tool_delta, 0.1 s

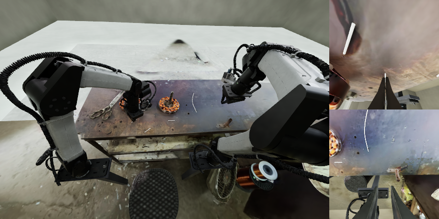R 311 373 349, -2 99 15, 100 0 8, 27. L -158 535 337, -13 98 -12, 65 -1 -76, 2. Camera 549, 3 79 61, 100 -4 0

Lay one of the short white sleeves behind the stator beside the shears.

R500500500500500500499 L499499489500501500498
